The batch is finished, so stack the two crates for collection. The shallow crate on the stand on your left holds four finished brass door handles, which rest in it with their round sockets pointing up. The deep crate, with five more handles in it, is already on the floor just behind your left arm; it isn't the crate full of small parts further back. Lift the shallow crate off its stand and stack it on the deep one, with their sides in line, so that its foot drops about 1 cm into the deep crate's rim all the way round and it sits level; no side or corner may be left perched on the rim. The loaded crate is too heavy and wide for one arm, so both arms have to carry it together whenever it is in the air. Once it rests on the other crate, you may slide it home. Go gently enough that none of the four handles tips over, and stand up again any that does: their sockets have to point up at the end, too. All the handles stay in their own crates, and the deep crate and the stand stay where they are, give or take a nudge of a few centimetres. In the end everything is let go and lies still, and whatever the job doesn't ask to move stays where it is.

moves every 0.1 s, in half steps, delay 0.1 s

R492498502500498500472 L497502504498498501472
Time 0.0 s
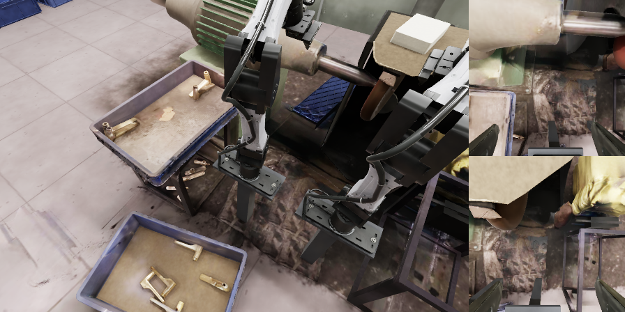C553 R623592367530586541583498444092 L542593421528587540583500444092

R483496502499494498472 L492506506498494501472
R462492504500488496487 L482512517495486503487
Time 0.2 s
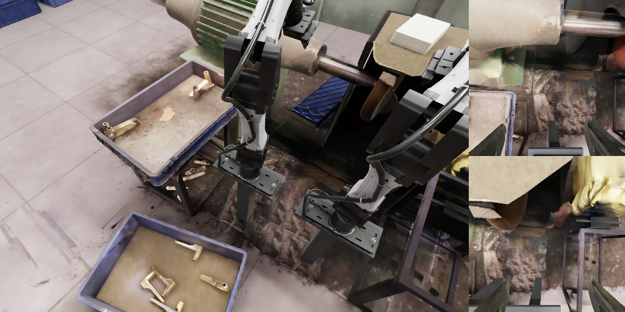C553 R621592368529587541584498446065 L542593421527587540583500444065

R442486506501482493500 L473520526490478503500
R413480503502472490500 L459532538484468504500
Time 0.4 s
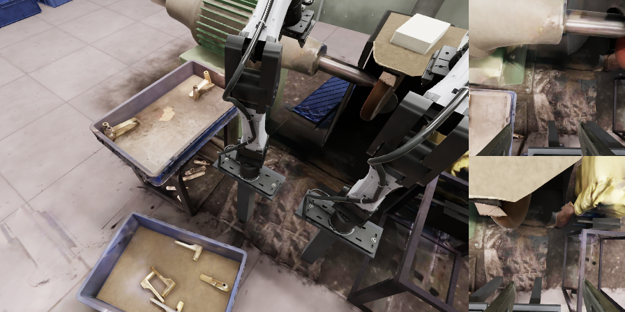C553 R618591369528586542587497450065 L540594423525588540585499447064

R397476502502466487500 L449538545480460506500
R384474498507458487500 L439540551481452508500
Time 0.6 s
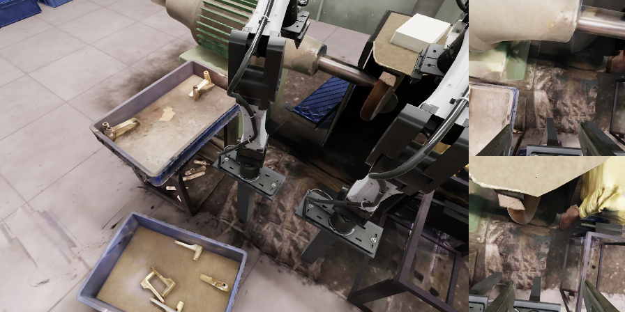C553 R608589369525585546592494460065 L536598426520591536589498455064

R379476494510454488500 L433540553481448508500
R381478488511452490500 L429536554485446506500
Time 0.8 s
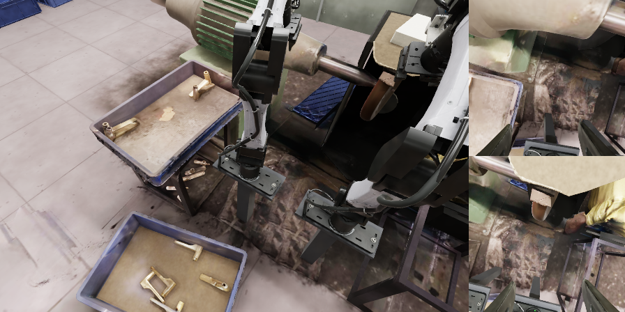C553 R597587369521583552596492475065 L531602430514594532594497467064

R384480487510452493500 L429532554488448507500
R393484482511452494500 L431530550489450506500
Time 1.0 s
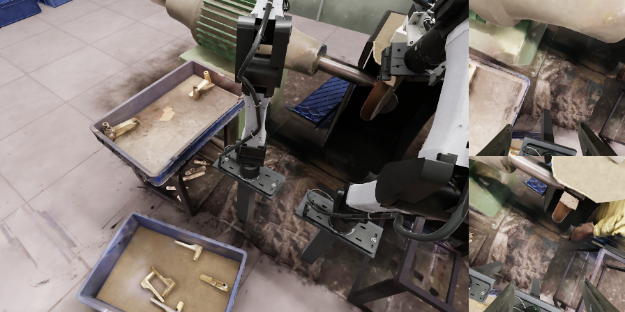C553 R586584368513580559599490491065 L526606434508596528598498480064

R398484479512452498500 L433528549492452506500
R405486478512452501500 L434526546494454506500
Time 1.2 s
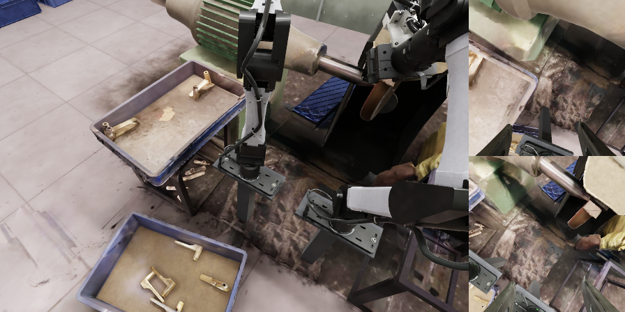C553 R574582366501577564599489512065 L519611438502597523600499495064

R406486477511452503500 L435524548497456506500
R405486475510450506500 L435524548499456507500
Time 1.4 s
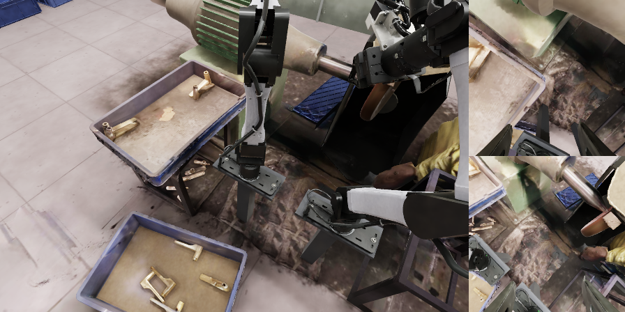C553 R568581364493575565597489524065 L515613440499598520600500503064

R405484474510450506500 L435526548499458507500
R402484473511450508500 L435528548500458509500
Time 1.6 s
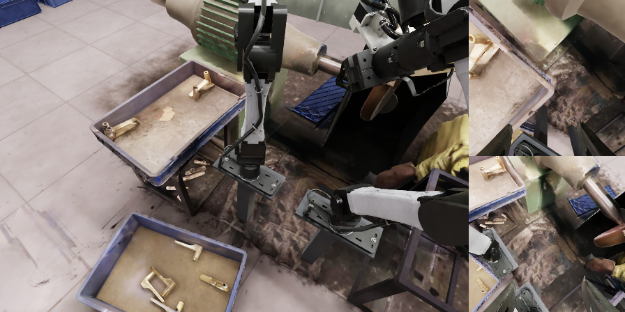C553 R559580362480574565591490540065 L511616443496598518599502514064

R400486474509450509500 L431528550502458508500
R394490470505450509500 L429530549503456510500
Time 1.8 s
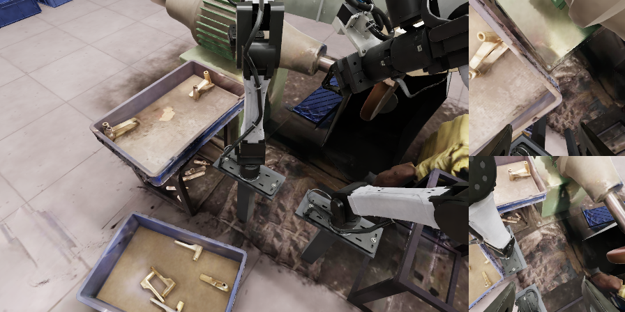C553 R550579359468571562583490555065 L506620447492598516597504524064

R386496468501450506500 L425530551504456512500
R369508470499452503500 L426532553505456513500
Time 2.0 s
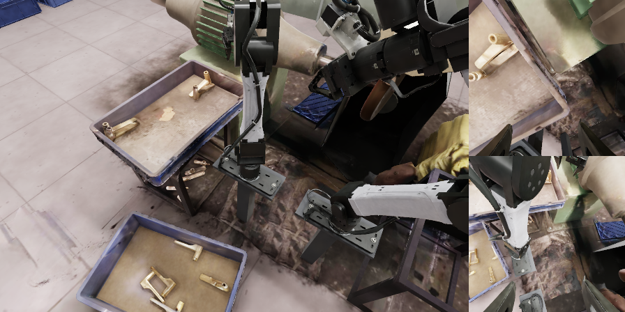C553 R540578355455569557573491568065 L500623450489598514594506534064

R354520473496456497500 L424534554507456514500
R349534476494466494500 L429530549508460516500
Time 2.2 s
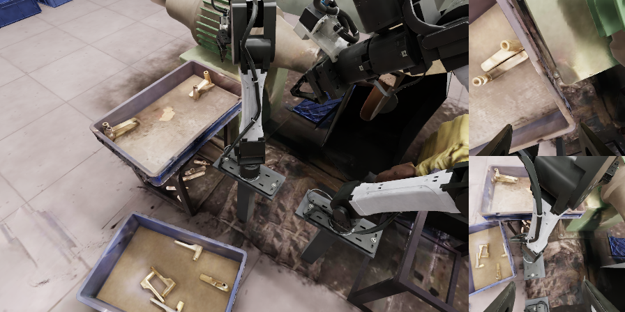C553 R528578353446569548560492579065 L495627454485598513590508543064

R351542479495474491500 L435526544509462518500
R356548484497484490500 L444516539512466519500
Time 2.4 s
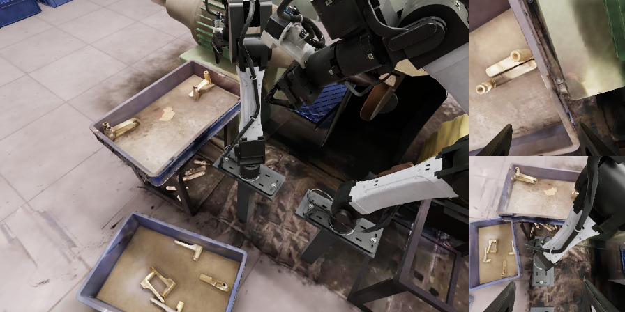C553 R514582350443571541551492586065 L491631457480597513585511551064

R358550484500490491500 L449512536515468519500
R358554492501498493500 L454506529517470518500
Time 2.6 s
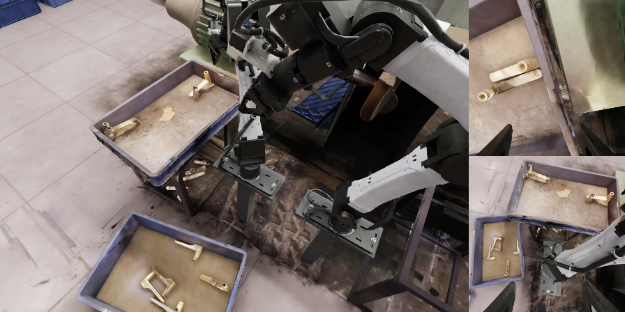C553 R500587349444575536545491589065 L488632460476596515581512557064

R360550497504502498500 L458506520515472519500
R362550508505508502500 L466512509512476519500
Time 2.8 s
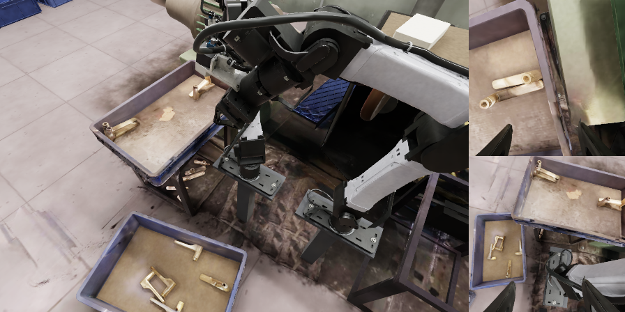C553 R488594348446576535543489590065 L485632463471594519577512563064

R362546512506510503500 L471510502512478519500
R363548518506512506500 L478502498514480518500
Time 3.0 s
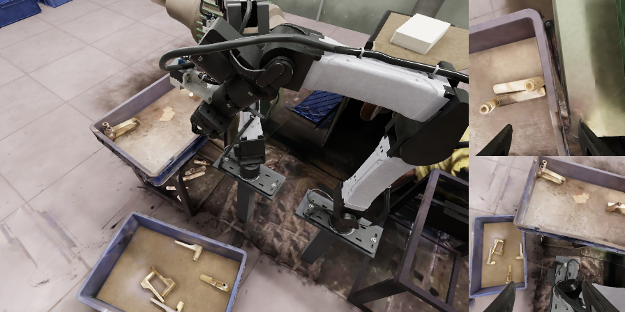C553 R476601348447577536544488589065 L483634464466592519573513567064

R365554522506514508500 L484490495518482517500
R367560527506516511500 L488478495524482519500
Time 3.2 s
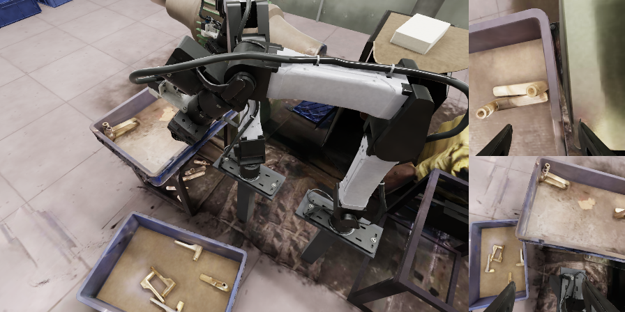C553 R465607350447576538546487588065 L481637464463591519570514570064

R368564529506518511500 L497470495525486521500
R372568532507518514500 L505470497525488521500
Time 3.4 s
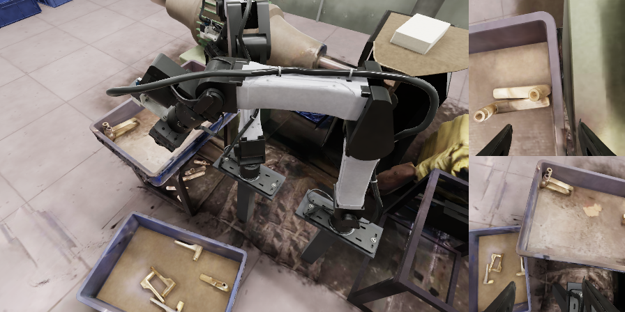C553 R454614352448575541549487586065 L481637463458588523567513573064

R372570532507520517500 L507476496524488519500
R384568530507518517500 L509484495523490517500
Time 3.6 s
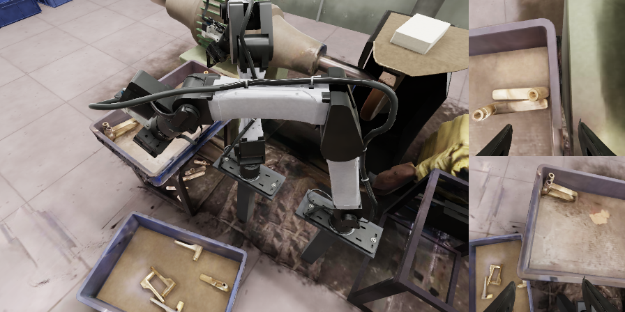C553 R443622355447573544552487584065 L482637464454585527566512575064

R392564528506518520500 L511486494520490517500
R413548523506516520500 L512486496516492514500
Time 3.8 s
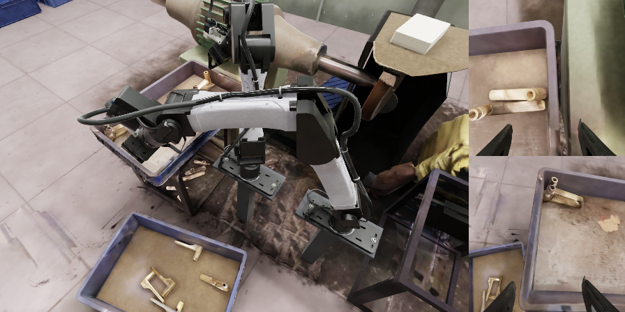C553 R434630357446570547556488582065 L483639464451582529564511576064

R426534519505514518500 L511484499516492514500
R445514511504510516500 L506482499515494510500
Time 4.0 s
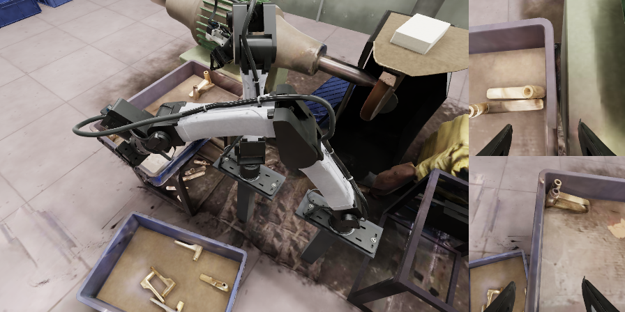C553 R429635359446568549559489580065 L484640464449581530563511577064

R456502507503508514500 L504478498514494509500
R472492503504506512500 L502474499513496507500
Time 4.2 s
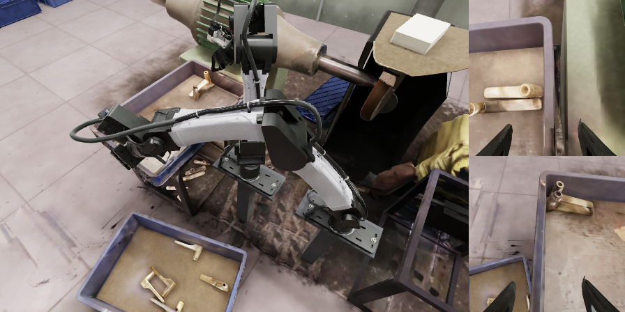C553 R426637359445567550560490579065 L485641464448580531563511577064

R479488502503504510500 L500470500510496506500
R484488499504504507500 L500470500510498506500
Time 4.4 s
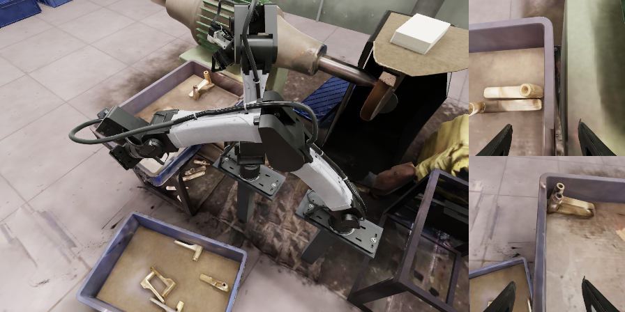C553 R425637360444566550561491579065 L485641464447579531562511578064

R484490499503504505500 L500470500509498504500
R484490499503504505500 L500472500509498504500
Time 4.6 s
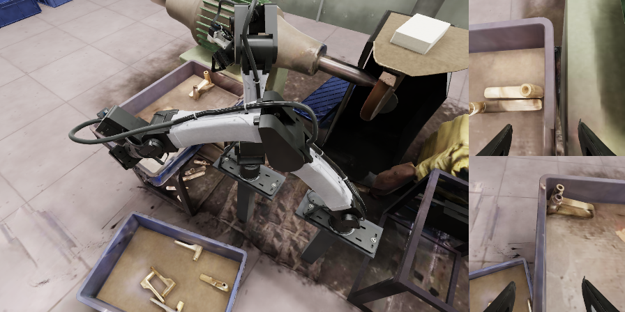C553 R425637360444566551561491579065 L485641464447579531562511578064

R486490499501502506500 L500472500509498504500
R488492499 L500472500509498504500
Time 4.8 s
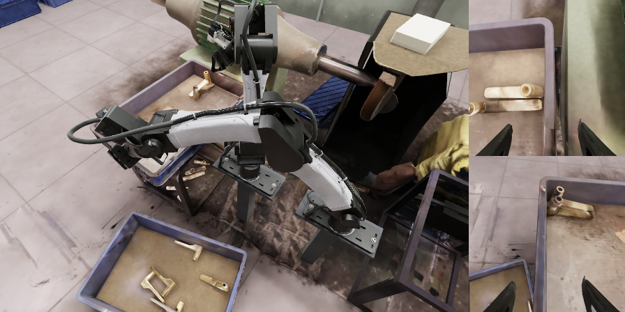C553 R425636360444565551561491579065 L485641464447579531562511578064

R488494499 L500472500509498504500
R488494499 L503472501509498504500
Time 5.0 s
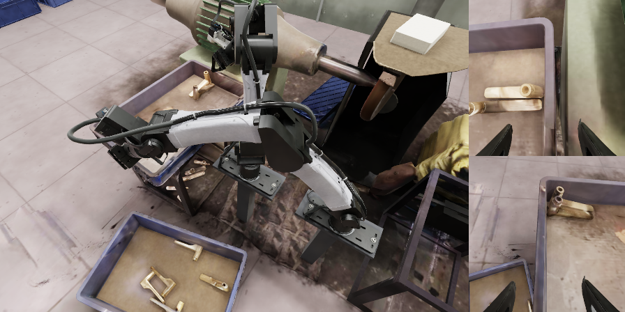C553 R425636360444565551561491579065 L485640464447579531562511578064

R487494498 L503476501509498504500
R487494498 L501486502
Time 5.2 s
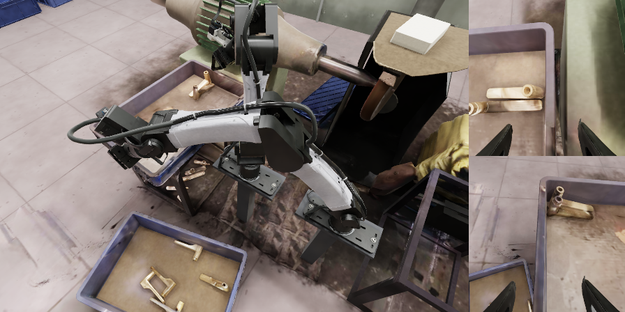C553 R425636360444565551561491579065 L485638464446577533562509578064

R487494498 L499494498
R487494498
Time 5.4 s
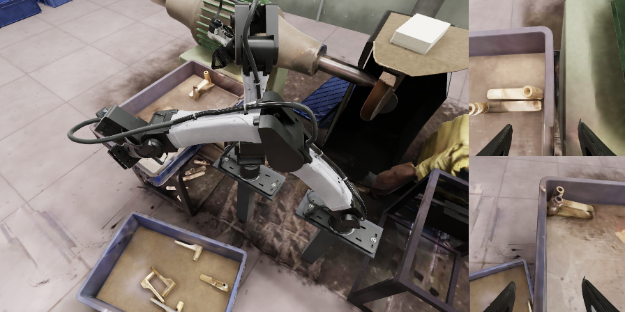C553 R425636360444565551561491579065 L485638464446577534561509578064

R488494499 L500496500
R488494499 L500494500
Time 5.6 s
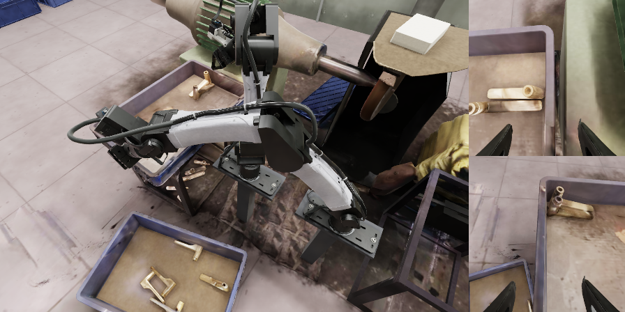C553 R424636360444565551561491579065 L485638464446577533561510578064

R493496499 L500494500
R493494499 L500494500
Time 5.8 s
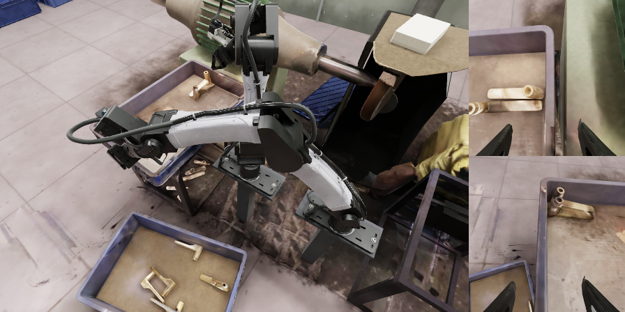C553 R424636360443565551561492579065 L485638464445577533561509578064

R493496499 L500494500
R493494499 L500494500
R493496499 L500494500
R493496499
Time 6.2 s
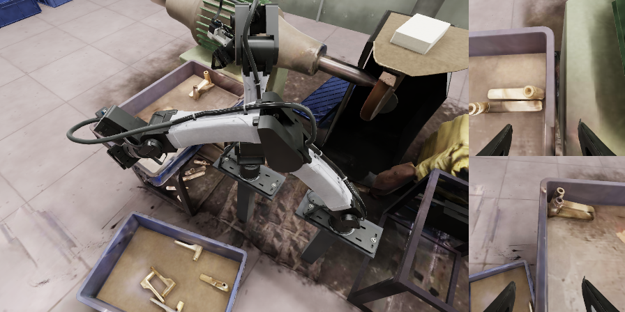C553 R424636360443565551561492579065 L485637464445576534561509579064

R493496499
R493496499
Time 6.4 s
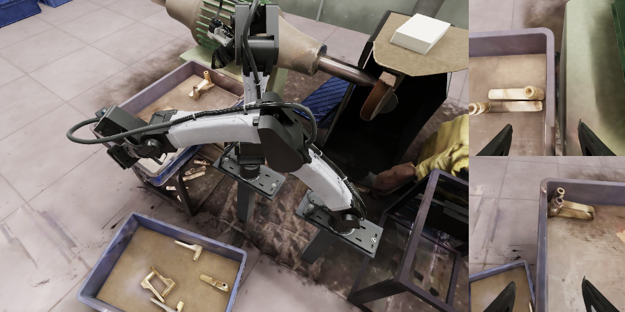C553 R424636360443565551561492579065 L485637464445576534561509579064

R493496499
R493496499
R486504503 L501518502497500499500
R480512506 L500536504495500498500
R471532513504502503500 L497562504493500499500
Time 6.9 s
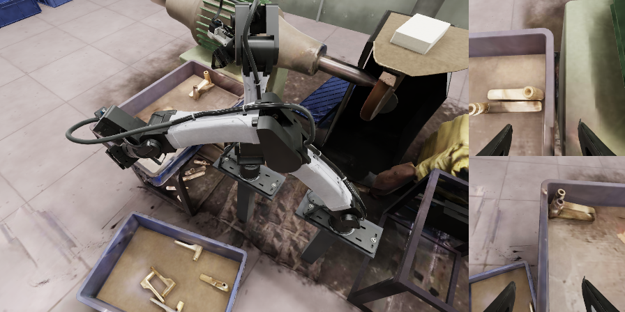C553 R423637360443564551561492579065 L485638464445576535561508579064

R464546521 L496586505490500498500
R465556532504502498495 L490604498486500499495
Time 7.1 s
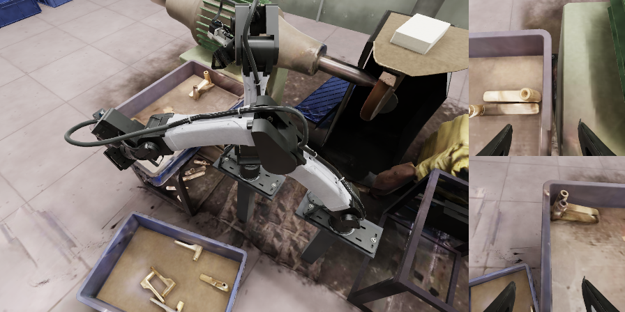C553 R419640361442563551562493578065 L485640465445575537561506579064

R469558539504502498495 L488610495483500498495
R475542534504500498488 L488594490483500498488
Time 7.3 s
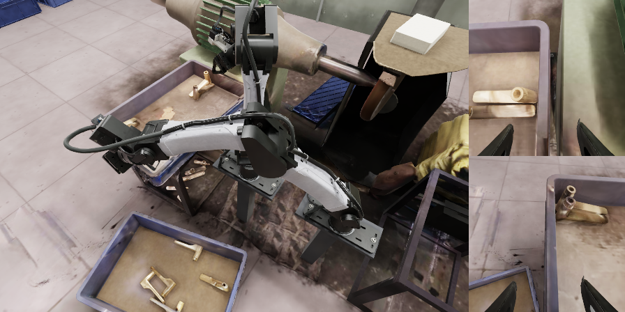C553 R416646361443564551562492578061 L485647466445575536561507579060

R483528536502500499490 L486576491486502499490
R491508530503498501460 L487556493487502498460
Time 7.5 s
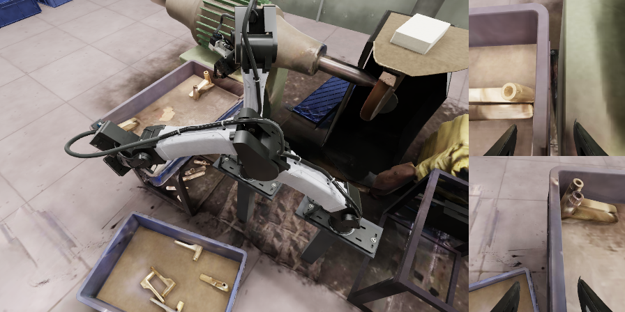C553 R414650363443564552562492578052 L485651466445576535561507579051

R495498521503498501460 L489546492487502498460
R498496513502498499467 L492540493487502498468
